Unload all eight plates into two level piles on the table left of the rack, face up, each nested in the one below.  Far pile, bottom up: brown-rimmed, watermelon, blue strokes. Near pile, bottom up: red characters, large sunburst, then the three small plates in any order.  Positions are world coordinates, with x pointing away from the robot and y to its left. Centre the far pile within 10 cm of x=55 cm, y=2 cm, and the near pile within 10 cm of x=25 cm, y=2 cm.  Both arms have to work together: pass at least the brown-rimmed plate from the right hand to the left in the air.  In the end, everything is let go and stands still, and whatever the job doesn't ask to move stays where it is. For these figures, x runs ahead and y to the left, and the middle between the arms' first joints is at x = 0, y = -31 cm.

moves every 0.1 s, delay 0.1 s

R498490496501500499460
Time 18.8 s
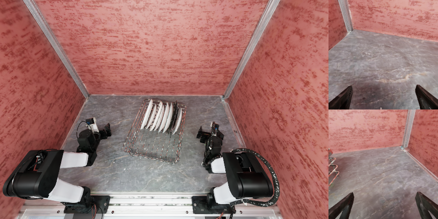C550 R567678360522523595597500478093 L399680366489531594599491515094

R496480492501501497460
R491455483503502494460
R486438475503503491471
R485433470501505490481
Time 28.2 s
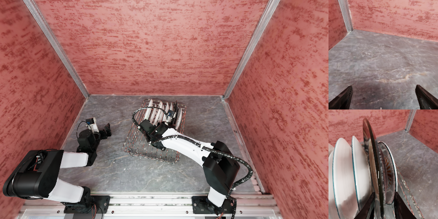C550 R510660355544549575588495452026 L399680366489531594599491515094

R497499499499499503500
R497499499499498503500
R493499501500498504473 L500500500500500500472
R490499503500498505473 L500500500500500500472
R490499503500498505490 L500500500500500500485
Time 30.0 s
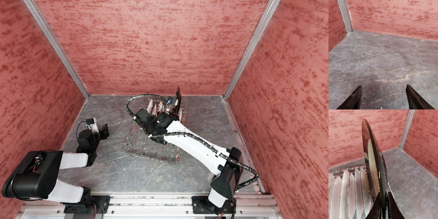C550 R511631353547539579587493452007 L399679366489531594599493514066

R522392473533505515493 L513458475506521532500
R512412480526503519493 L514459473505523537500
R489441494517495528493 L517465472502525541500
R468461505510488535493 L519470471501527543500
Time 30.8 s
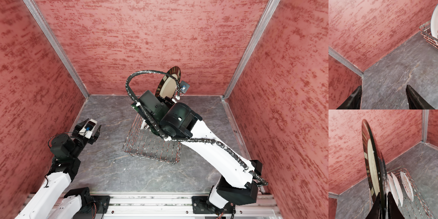C550 R501601347515542590583543466007 L406647350517515598576561478066

R423463523506470556493 L524470469501531544500
R425458521508469559493 L524472468500531543500
R429455517510468561493 L524473466500530541500
R433444511512467564493 L524472465501530540500
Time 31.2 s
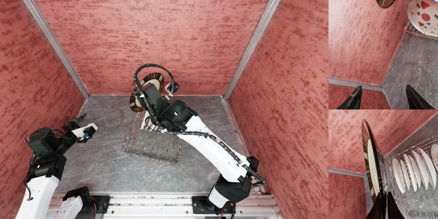C550 R484611355480553582570566474007 L410631343534520592534589468066

R438439506512468564493 L524477469500528535500
R440434504512469564493 L523482474499525531500
R448441503512474557493 L524500490496518522500
R455452503512477550493 L525510502495513514500
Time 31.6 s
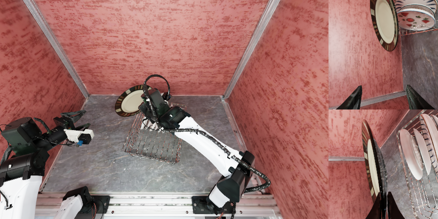C550 R471627359451554568551581472007 L416617336546529584491596472066

R466457500512483539493 L520515508495507507500
R474455499514488529493 L510511513496501504500
R477434501519491526493 L502504510498498502500
R477421504522493526493 L499500506
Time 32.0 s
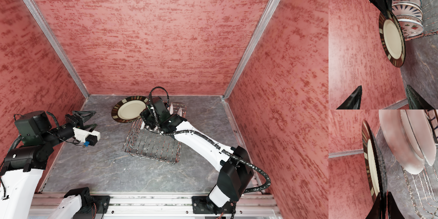C550 R468642358439555557541583463007 L423621338552537577480593469066

R478416506523493525493 L498496503
R479416506523493524493 L498496502
R480419505523493523493 L499495501
R481419505523494523493 L499495501
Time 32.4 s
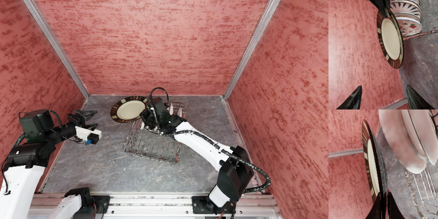C550 R467642358438554557539584463007 L422622339550539577480592467066

R481419505523494523493 L499495501
R481420505523494523493 L500495501
R481420505522494523493 L500495501
R481420505522494523493 L499495501
R481421505522494523493 L500495500
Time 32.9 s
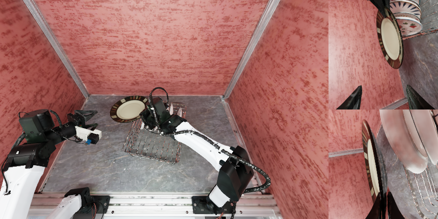C550 R467642358438553557539585463007 L422622339550539577480592467066

R481421505522494522493 L500495500
R481421505522494522493 L500495500
R481420505523494522493 L500495500
R481421505523494522493 L500495500
R481421505522494522493 L500495500
R482421505522494522493 L500495500
R481421505523494522493 L500496500
R481421505523494522493 L500497500
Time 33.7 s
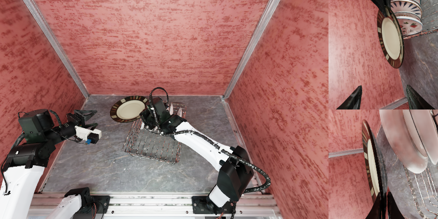C550 R467642358438553557538585463007 L422622340550538578480592467066

R481421505523494522493
R481421505522494522493
R481421505522494522493
R482422505522494522493
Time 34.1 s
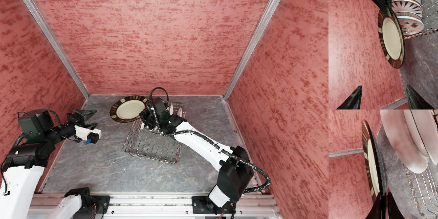C550 R467641358437553557538585464007 L422621340550538578480592468066

R483423505522494521493
R483423505522495521493
R484424506522495521493
R484424506522495521493
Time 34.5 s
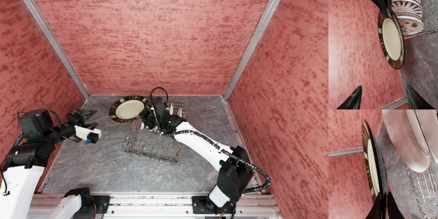C550 R466641358436552557538585464007 L422621340550538578480593468066

R484424506522495521493 L504499503501500501500
R485424505522495521493 L508498506502500502500
R485425505521496520493 L516496513503500504500
R485425505521496520493 L519495519504498505500
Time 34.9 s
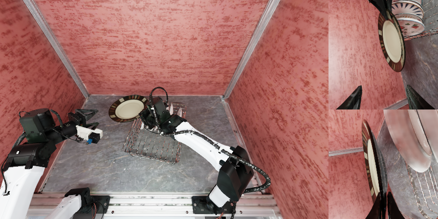C550 R466640358436551557537586464007 L425620340551537578479593469066

R485426505521496520493 L517497524504497504500
R485426505521496520493 L512500527503495504500
R485426505521496520493 L508505529502495502500
R485426505521496520493 L507506528502496502500
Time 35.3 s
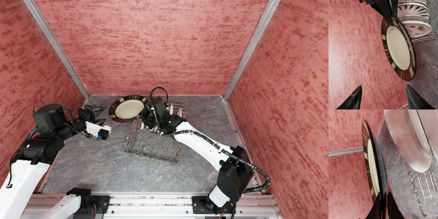C550 R466640358436551557537586464007 L432620345551538578475593472066

R485426505521496520493 L505504522502496501500
R486427506521496520493 L504502517503497500500
R488429506520496519493 L502501511502498500500
R489434506519497517493 L500502508
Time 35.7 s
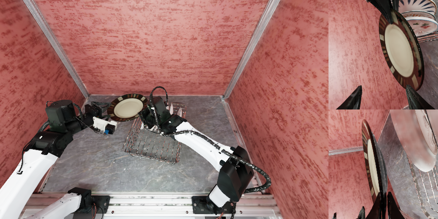C550 R465638358433548557535588467007 L434622351549538579474592472066

R490440506518498516493 L500504505
R491445507517499514493 L500504504
R491448507516499514493 L500505504
R491448506516499514493 L500505503
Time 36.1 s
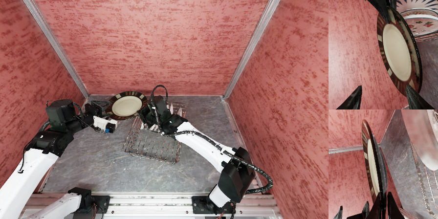C550 R464635358432545557533589469007 L434621352548536580475593473066

R492448507516499514493 L500505503
R492448507516499514493 L500505503
R492448507516499514493 L500505503
R491448506516499514493 L500505503
R491448506516499514493 L500505503
R492450507515499513493 L500505502
R493453507515499512493 L500504501
R493454507514499512493 L500504500
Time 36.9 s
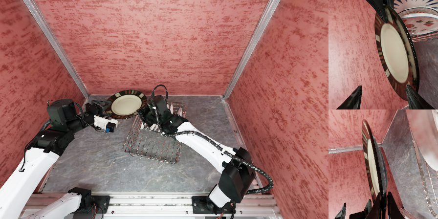C550 R464634358431543558532590471007 L434621353548536580474593473066

R493455506514499512493 L500504500
R492456506514499512493 L500504500
R492456506514499512493 L500504500
R493456506514499512493 L500504500
R493456506514499512493 L500504500
R493456506514499512493 L500504500
R492456505514499512493 L500504500
R493456506514499512493 L500504500
R493458506513499511493 L500502500
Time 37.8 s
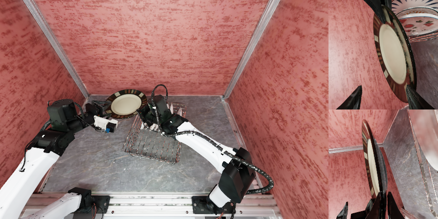C550 R464633358431542558531591472007 L434622353548536580474593473066

R493459506513499511493 L500503499
R493459505512499511493 L500503499
R493459505512499511493 L497501494
R493459505512499511493 L495499490
R493459505512499511493 L490497482
R493459505512499511493 L487495473498500499500
R493460505512499511493 L489507474495501496500
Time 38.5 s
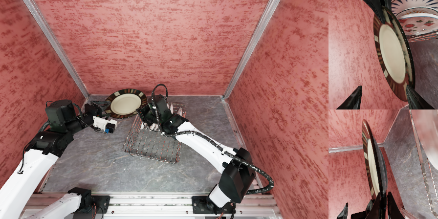C550 R464632358430542558531591472007 L433620351547536581475593473066

R493461505512499511493 L495521478491502494500
R494463505511500510493 L503531490489503493500
R494467505510500509493 L508531500489503493500
R495470505510500509493 L511521508493502495500
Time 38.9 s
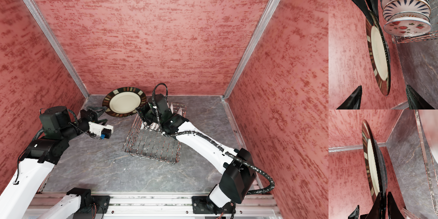C550 R463630358429539559529592474007 L431626347548538579479592468066

R496472506509500508493 L514512515497502496500
R496473506509500508493 L513505515
R495474505509500508493 L510502513
R495473505509500508493 L505499508
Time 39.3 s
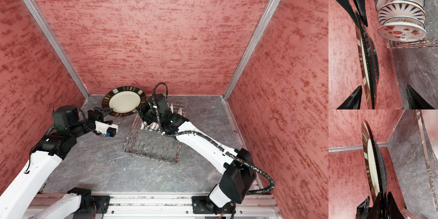C550 R463629359429538559529592475007 L434631351551541576481591463066

R495474505509500508493 L502497504
R495474505509500508493 L500498502
R495474505509500508493
R495474505509500508493
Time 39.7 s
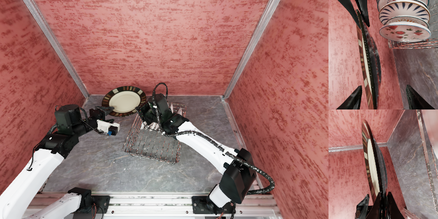C550 R463629359429538559529592475007 L435631352551540577482592464066

R496474505509500508493
R496475505508500507493
R497479504507500506493
R497482503506500506493
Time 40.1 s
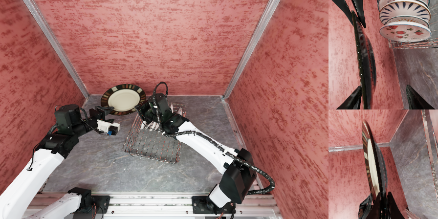C550 R463627359428535560527594477007 L435631352551540577482592464066

R497483503506500505493
R497483503506500505493
R497484503506500505493
R497484503506500505493
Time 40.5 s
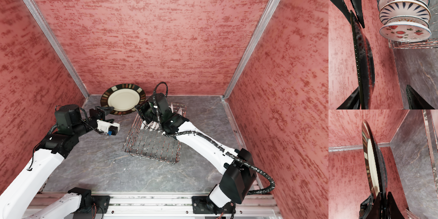C550 R463626359428535560526594478007 L435631352551540577482592464066

R497484503506500505493 L500495499501499501460
R497484503505500505493 L500491499503497503460
R498485503505500505493 L500481498506495505460
R498483504505501506493 L498478496505492507473
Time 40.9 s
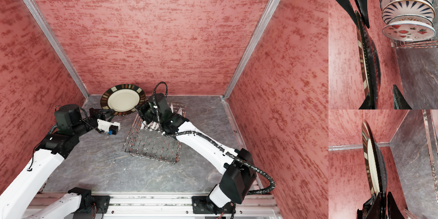C550 R463627359428535560528594479007 L436629353549537579482593468021

R498482504505501506493 L498478495505492507485
R498484505504502506493 L497480495505493508494
R498488506503502505493 L497486496504495506494
R498490506503503505493 L496490497502497505494
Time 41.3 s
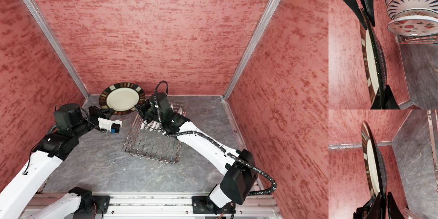C550 R463625358426533559526594481007 L436624352542536583480593470007

R498491506502503504493 L497491497502499504494
R499492507502503504494 L497492497502500504494
R499492506502503504494 L498492497502500504494
R499492507502503504494 L498492497502500503494
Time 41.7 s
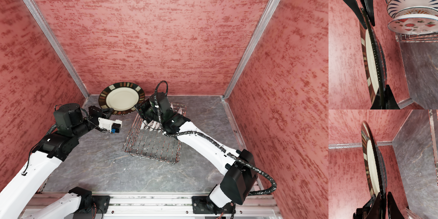C550 R463624358426532559526595481007 L436624352541536584480593470007

R499492507502503504494 L498492497502500503494
R499492506502503504494 L498492497502500503494
R499492506502503504494 L498492497502500503494
R499492507502503504494 L498492497502500503494
R499493507502503504494 L498493497502500503494
R499493507502503503494 L498494498502500503494
R500495507502503503494 L499496498
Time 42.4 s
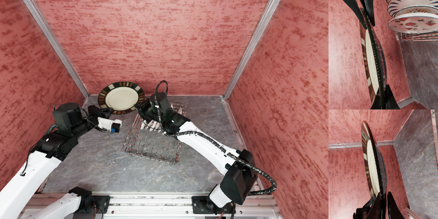C550 R462623358425531559525595481007 L436623352540536584479593471007

R500496507502504503494 L499497498
R500496507502504502494 L499498498
R500496507501504502494 L499498498
R501496507501504502494 L500498498
R501496507501504502494 L500498499
R501497507501504502494 L500498499
R501497507501504502494 L500498499
R501496507501504502494 L500498499
R501496507501504502494 L500498499
R501496507501504502494 L500498499
R501497507501504502494 L500498499
R501497507501504502494
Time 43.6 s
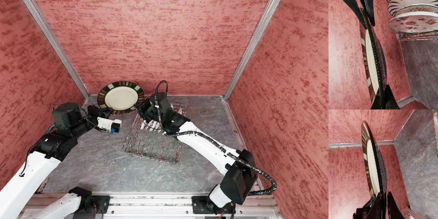C550 R462623358425530559524595482007 L435622352540536585478593471007

R501497507501504502494
R501498507501504502494
R501499507501504502494
R502499507501504501494
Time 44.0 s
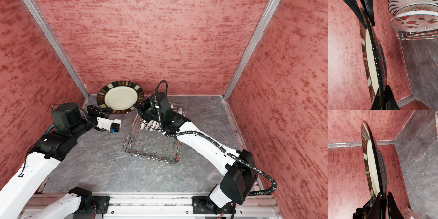C550 R462622358425529559524596483007 L435621352539535585478593472007

R502499507500504501494 L501502500
R502499507500504501494
R502499507500504501494
R503520500494501495540 L502475501508501495494
R504541493488499489540 L504449502517501490494
R503543492487498489540 L504442501519500488494
R503551492486498487515 L503433502523500486494
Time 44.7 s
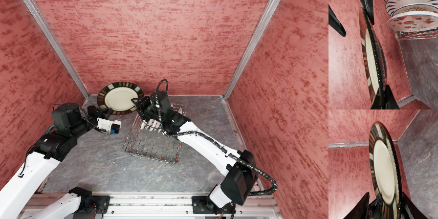C550 R462619358424526559521597485048 L436622351540537584475592471007

R508552490485498487508 L502433503522499486494
R512554487485499486500 L501434503522499486494
R525555477484498484500 L495439508522498486494
R537558468482498482500 L488446512520497487494
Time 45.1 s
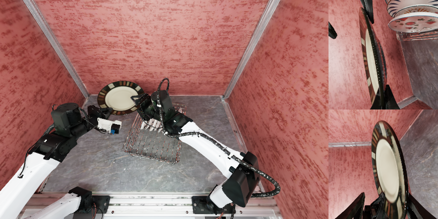C550 R463616357424524560520597487059 L436621351541535585475593473007

R554561466483499476500 L474460522519495488494
R565566468484499469500 L460472531518492488494
R576579474485499458500 L452482540518491489494
R581593477484499449500 L452485544519492490494
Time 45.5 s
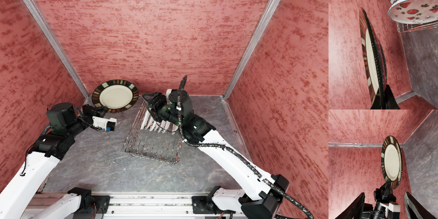C550 R480604349426520565522597494059 L426625356534535587478593472007

R585601478483498443500 L458485544521494490494
R586600476482498442500 L464482543524495491494
R587593476482497444500 L473485542527496491494
R587588475482496446500 L480488543528496491494
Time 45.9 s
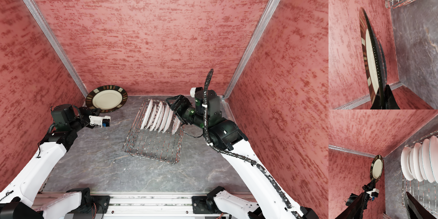C550 R507607346444537574555584499059 L410641367524539589484592463007

R585590480482496449500 L482492543528495491494
R582593484481496451500 L482493544529494491494
R579596488480495454500 L478491543530492491494
R577602491479495456500 L475488543531491491494
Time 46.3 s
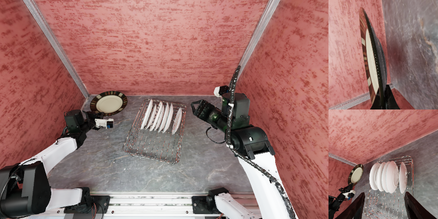C550 R532609345466545582581559501059 L406660375521540589487592462007

R574592498483496459500 L477483538532491492494
R570576505489496463500 L481480533532492493494
R552554509493495470500 L486474525532494494494
R536542511495494477500 L490472520532496494494
